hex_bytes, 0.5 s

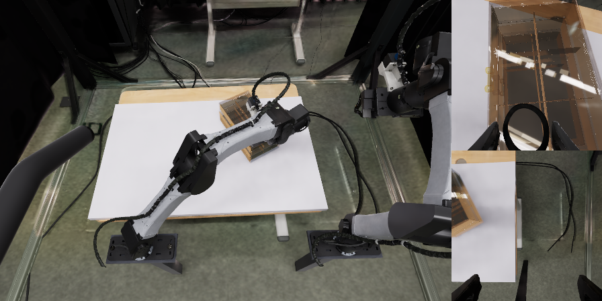R 378 524 430, -3 88 47, 100 2 2, 93. L 80 723 508, -29 75 60, 91 2 41, 53. Camera 842, -2 86 51, 100 2 0

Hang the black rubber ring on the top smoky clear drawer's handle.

80080080080080080000080981E7FF7E381A7E68AD
